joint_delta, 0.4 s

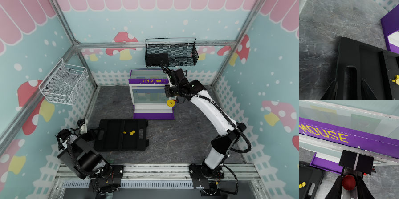R joints 34 100 113 -61 12 14, 396 -81 312, 66 19 -73, 26 -97 -2, 21. L joints 54 77 32 -29 50 34, 238 415 70, 74 -29 -61, 3 -89 46, 37. Camera -126 37 881, 62 1 -78, 0 -100 -1

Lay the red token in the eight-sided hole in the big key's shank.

R496494489506499495494 L500500500500500500499
